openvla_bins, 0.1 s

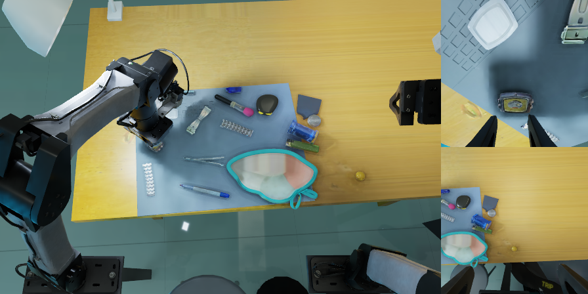R 342 -77 608, -4 -14 99, 100 -2 4, 92. L -165 -23 854, -5 39 92, 81 55 -19, 36. Camera 839, 1 -33 -94

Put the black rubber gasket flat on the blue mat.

128 128 128 128 128 128 255 128 128 128 128 127 128 99
